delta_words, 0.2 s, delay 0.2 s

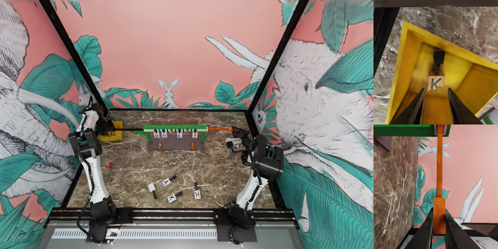R 294 737 565, -54 1 84, 0 -100 1, 18. L -512 858 615, 5 99 15, 81 -13 57, 43. Camera 897, 1 78 63, 100 -1 0

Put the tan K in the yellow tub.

R right 0 tipaway 0 close 3 L left 6 up 94 away 22 tipaway 16 ccw 6 tipleft 3 open 1
